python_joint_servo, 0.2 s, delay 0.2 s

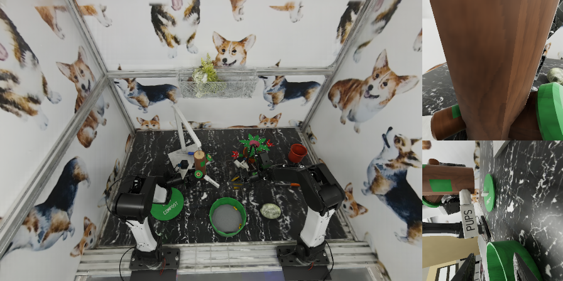R joints 19 108 55 -4 -68 30, 296 -34 95, -12 94 -31, 13 -30 -95, 42. L joints -6 104 29 65 63 8, 337 119 134, 36 -93 -7, -93 -36 0, 50. Camera -129 70 893, 66 -1 -75, -2 -100 -1
right.servo_j([0.330, 1.888, 0.953, -0.070, -1.184, 0.517])
right.gripper.move(0.042)
left.servo_j([-0.103, 1.812, 0.504, 1.139, 1.098, 0.144])
left.gripper.move(0.050)

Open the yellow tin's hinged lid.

right.servo_j([0.338, 1.681, 0.914, -0.286, -0.808, 0.342])
right.gripper.move(0.043)
left.gripper.move(0.039)
